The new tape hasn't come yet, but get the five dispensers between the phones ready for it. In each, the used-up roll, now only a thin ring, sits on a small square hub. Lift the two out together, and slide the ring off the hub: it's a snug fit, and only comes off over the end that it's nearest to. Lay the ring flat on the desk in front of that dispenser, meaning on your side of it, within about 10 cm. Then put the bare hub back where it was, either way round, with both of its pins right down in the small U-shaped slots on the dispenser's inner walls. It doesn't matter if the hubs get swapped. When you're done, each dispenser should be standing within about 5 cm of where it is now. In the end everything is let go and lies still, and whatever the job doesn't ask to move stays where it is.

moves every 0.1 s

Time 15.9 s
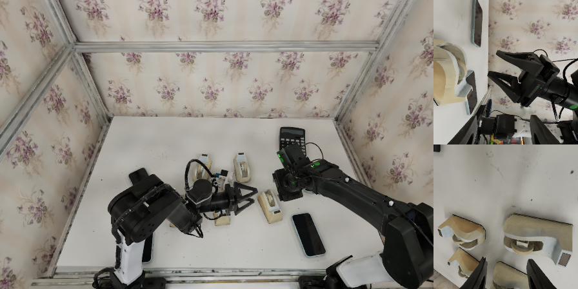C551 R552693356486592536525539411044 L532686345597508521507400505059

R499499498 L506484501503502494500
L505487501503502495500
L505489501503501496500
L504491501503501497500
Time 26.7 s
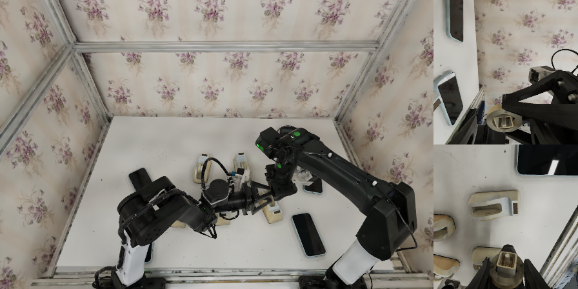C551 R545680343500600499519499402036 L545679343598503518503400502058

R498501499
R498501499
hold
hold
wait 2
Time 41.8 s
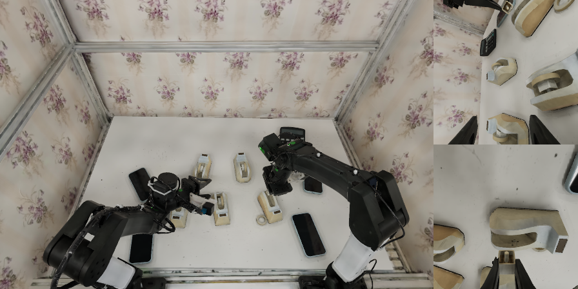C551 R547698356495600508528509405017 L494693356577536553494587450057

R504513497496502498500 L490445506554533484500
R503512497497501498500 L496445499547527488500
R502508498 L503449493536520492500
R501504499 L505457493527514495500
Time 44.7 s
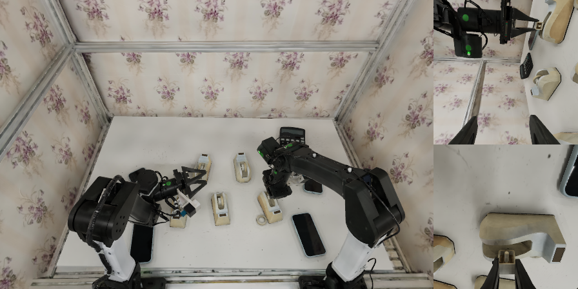C551 R548702354498600504528504404017 L491679358594500535501600499057

R502509496495500497500
R502513496495500497500
R501513498495500497500
R500510500497500498500
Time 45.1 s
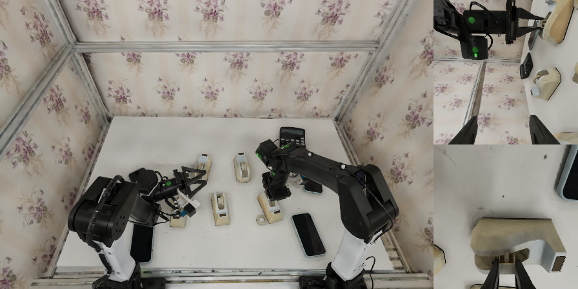C551 R548705353501600499528499404017 L491679358594500535501600499057

R500510501497500499500
R500510500497500499500
R500510500497500499500
R500504499
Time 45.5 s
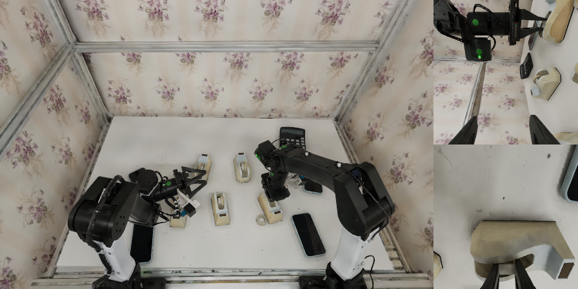C551 R548707353502600498528497404017 L491679358594500535501600499057

R500502499
R500502499
R500502499
R500502499
R500502499
R500502499
R500502499
R500501499499500500514
R500501499499500500513
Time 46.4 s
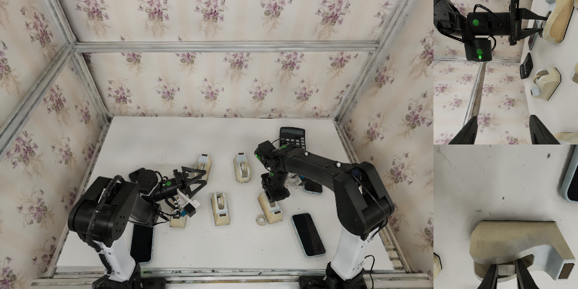C551 R548708353502600497528497404021 L491679358594500535501600499057

R500499500500500500509
R499497501
R499493502503500501500
R498489503504500502500
R497477505508500504500
R496465507512500506500
R496457508514500508500
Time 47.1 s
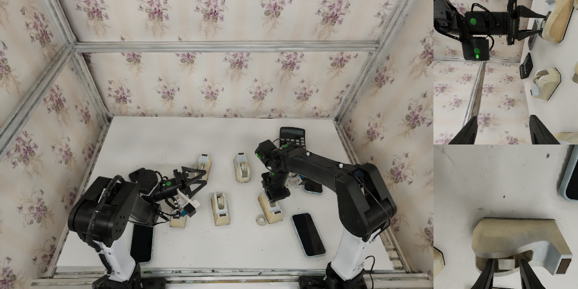C551 R548705353500600500528500404029 L491679358594500535501600499057

R496454507515500508500
R497466505511500506500
R498477503508500504500
R496485496505498500522
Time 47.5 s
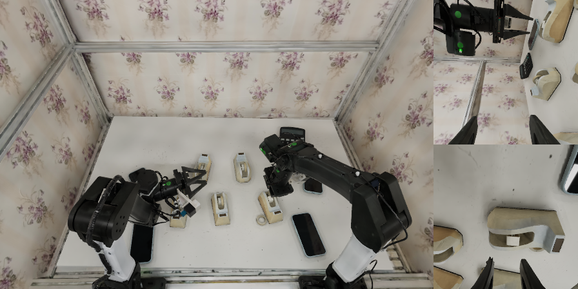C551 R547698354496600508528509404034 L491679358594500535501600499057

R493487490504497498522
R488489476503494491512
R482490464502490486500
R483497461502490484500
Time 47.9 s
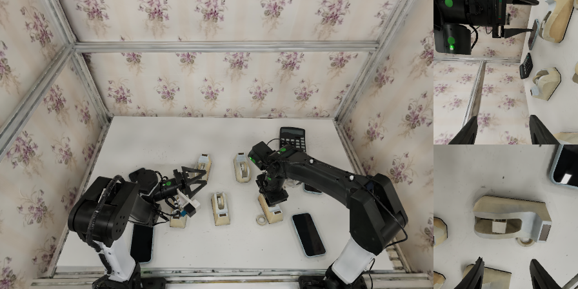C551 R542698346504600507537504407051 L491679358594500535501600499057

R488503464501491483500
R498514479502496486500
R504523489502498489500
R506524497502500493500
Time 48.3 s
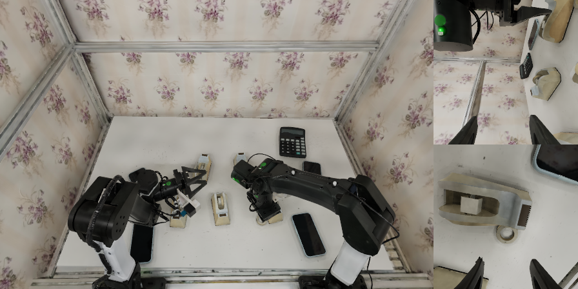C551 R540703337518598505545496411051 L491679358594500535501600499057

R503519502504500497500
R499510506505501500500
R498505506505501501500
R498501506505500501500
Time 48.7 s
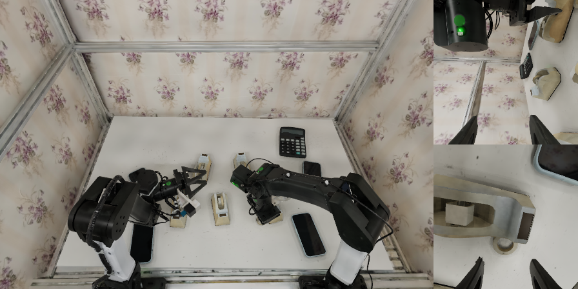C551 R540708337519598506544496410051 L491679358594500535501600499057

R499500504504500500500
R500499503503500500500
R500498503
R500498502
R500497502
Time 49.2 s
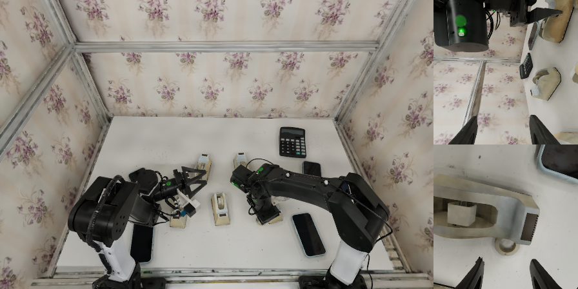C551 R540708338519598506544497410051 L491679358594500535501600499057

R500498502
R500497501
R500497501
R500497500
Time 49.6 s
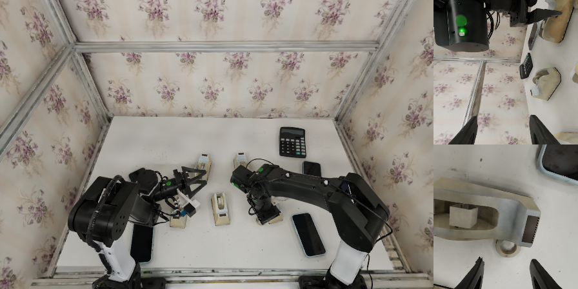C551 R540708338520598508544498410051 L491679358594500535501600499057

R499497500
R499497500
R499497500
R499497500
R499498500
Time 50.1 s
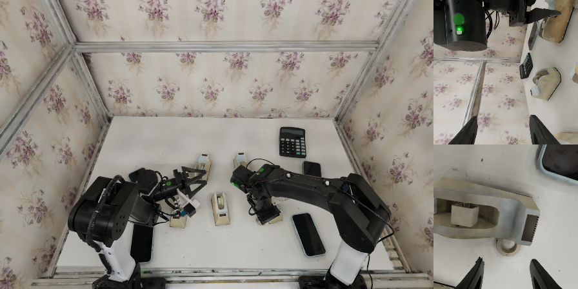C551 R540708338519598508544499410051 L491679358594500535501600499057

hold
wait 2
R500505500
R500510499
R500519499
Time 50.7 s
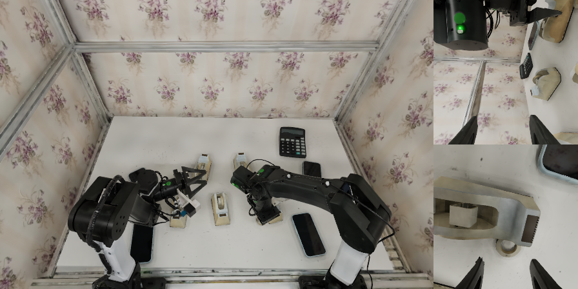C551 R540709338519598509544499410051 L491679358594500535501600499057

R499526499
R498527500
R498527500
R498522501
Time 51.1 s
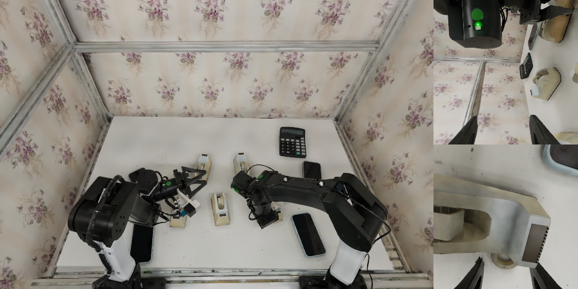C551 R541714337519598509544500410051 L491679358594500535501600499057

R498518501
R498513501
R500511500
R501509499
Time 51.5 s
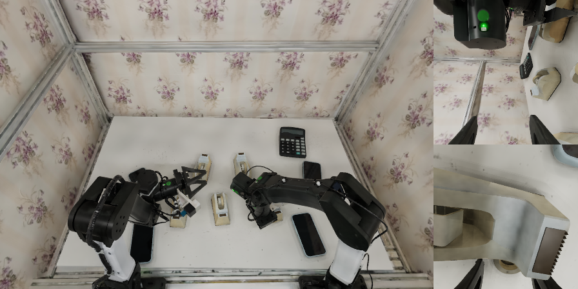C551 R540716338517598510544502410051 L491679358594500535501600499057

R502509498
R502509498498500498500
R502509498498500498500
R502507498
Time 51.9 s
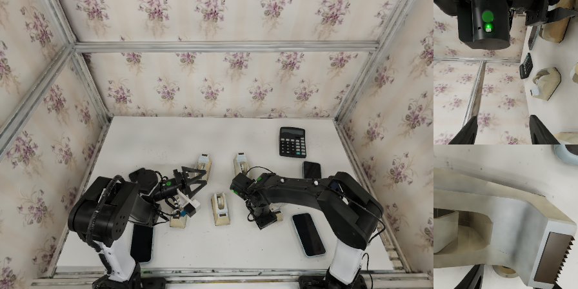C551 R540718338518598509544500410051 L491679358594500535501600499057

R501504499
hold
hold
hold
R500500500500500500479
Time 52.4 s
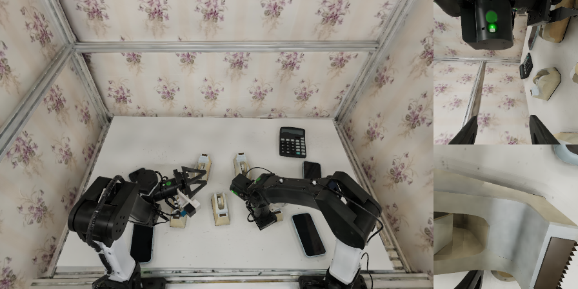C551 R540718338519598509544500410051 L491679358594500535501600499057

R500500501500500500479
R501499500499500499488
R501499500499500499494
R500499500499500499494
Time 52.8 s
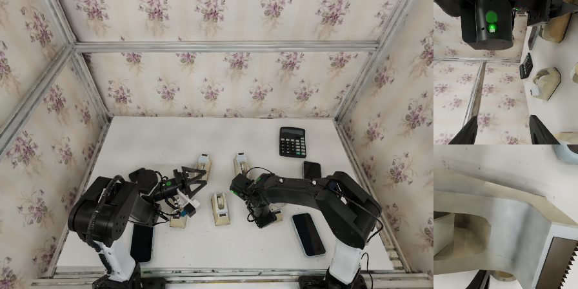C551 R540718338519598509544500410036 L491679358594500535501600499057

R500498500499500500494
R498493499499500500504
R497487498500499500500
R496483492500492500500
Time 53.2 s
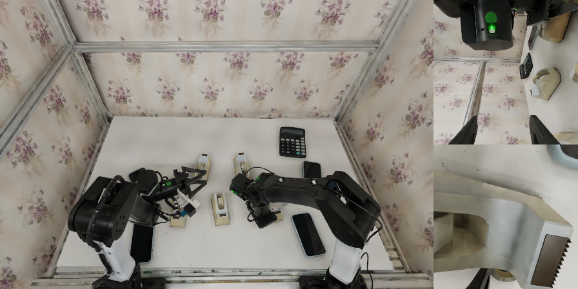C551 R540718337520598508545498411036 L491679358594500535501600499057

R495480487501485501500
R498480480501472502500
R504480475501462502500
R513486478501452501500
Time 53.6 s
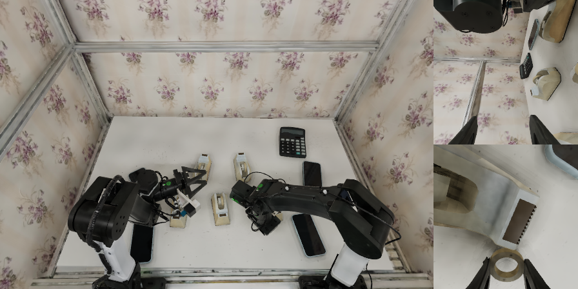C551 R541714330518598511566496425036 L491679358594500535501600499057

R516492485502447502500
R518496497502445503500
R517499505503444504500
R511500510503452504500
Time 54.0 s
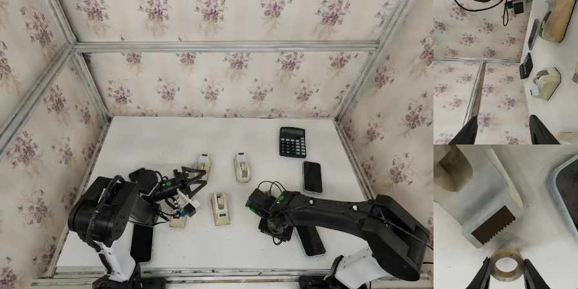C551 R549714325512598515592495460036 L491679358594500535501600499057

R505502510503460505500
R495501508503472505500
R491500507503482506500
R489498506503490506500
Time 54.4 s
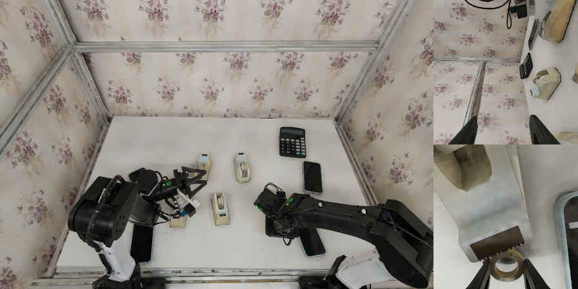C551 R553716326508598518599494490035 L491679358594500535501600499057

R491497505503494507500
R492497504503497506500
R493497503502498506500
R492495504503498506500
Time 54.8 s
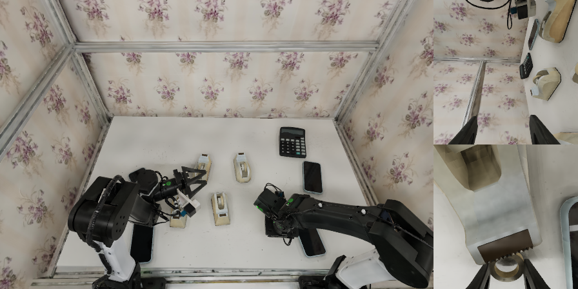C551 R552716326507598518600494493035 L491679358594500535501600499057

R492495504503498506500
R494496503502499505500
R496498502501499503500
R498500501
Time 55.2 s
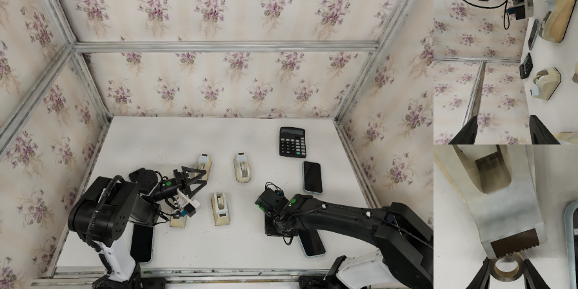C551 R551715327503598520600498494035 L491679358594500535501600499057

hold
hold
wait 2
R500503501
R500505502
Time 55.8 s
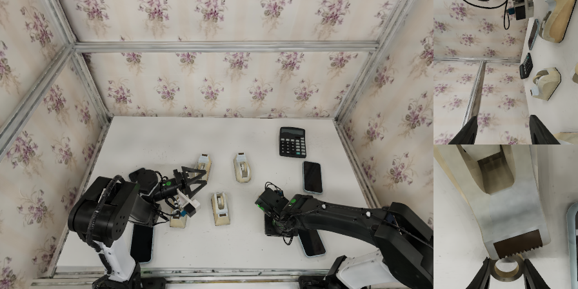C551 R551715327502598520600499494035 L491679358594500535501600499057

R501509502
R501512502
R501512501
R500509501
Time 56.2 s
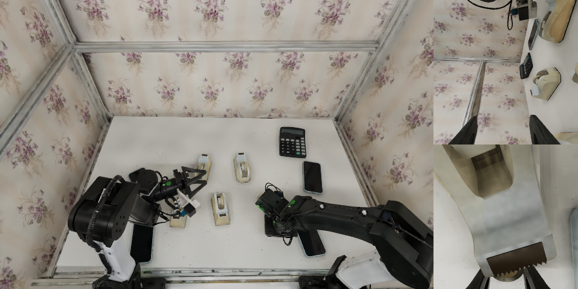C551 R551718327502598520600499494035 L491679358594500535501600499057

R499506501500500500514
R499504500500500500514
R500504499499500499510
R500503499
